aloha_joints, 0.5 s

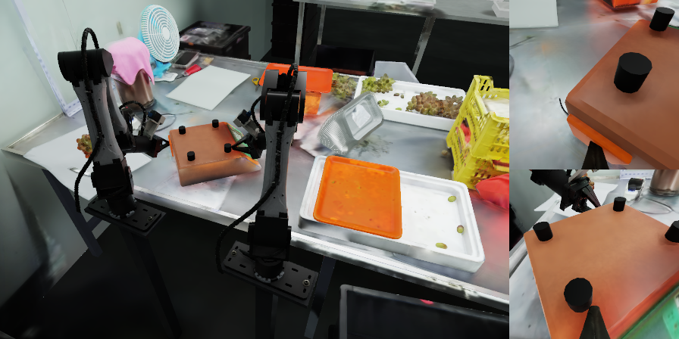R joints 17 134 83 -31 -67 -78, 361 63 99, -21 89 -39, 98 21 -5, 0. L joints 39 115 22 49 46 31, 323 319 59, 85 -24 -48, -24 -97 5, 0. Camera -364 -346 731, 68 32 -66, 42 -91 0
[0.687, 2.006, 0.391, 0.858, 0.804, 0.541, 0.00, 0.298, 2.334, 1.451, -0.537, -1.164, -1.357, 0.00]

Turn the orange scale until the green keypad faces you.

[0.614, 2.065, 0.466, 0.936, 0.926, 0.526, 0.00, 0.368, 2.321, 1.455, -0.702, -1.160, -1.452, 0.00]
